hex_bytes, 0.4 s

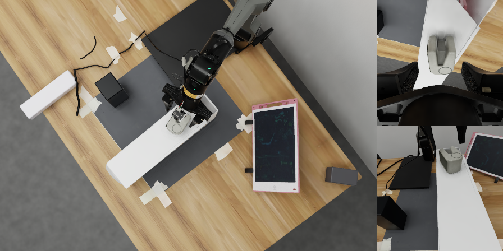R -21 1221 167, -25 89 -37, 83 0 -56, 71. Camera 1483, 0 99 11, 100 0 0

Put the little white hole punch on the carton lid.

9D27E75C18966938F345F
